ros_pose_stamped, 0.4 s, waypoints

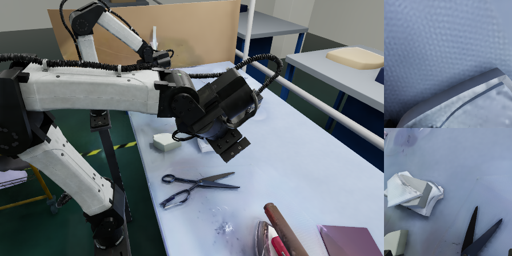R 319 -252 215, 57 49 -66, 28 -87 -41, 94. L 257 354 14, 9 11 -99, 79 -61 0, 94. Camera 81 -664 570, 28 76 -59, 94 -34 0
right_pose: {position: {x: 0.3189, y: -0.2518, z: 0.2150}, orientation: {x: -0.909, y: -0.064, z: -0.328, w: 0.248}}
right_gripper: {position: 0.0936}
left_pose: {position: {x: 0.2573, y: 0.3535, z: 0.0138}, orientation: {x: -0.896, y: -0.439, z: -0.066, w: 0.031}}
left_gripper: {position: 0.0936}

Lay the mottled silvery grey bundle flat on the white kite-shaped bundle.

right_pose: {position: {x: 0.3189, y: -0.2517, z: 0.2151}, orientation: {x: -0.909, y: -0.065, z: -0.329, w: 0.248}}
right_gripper: {position: 0.0940}
left_pose: {position: {x: 0.2559, y: 0.3523, z: 0.0128}, orientation: {x: -0.896, y: -0.440, z: -0.055, w: 0.032}}
left_gripper: {position: 0.0882}
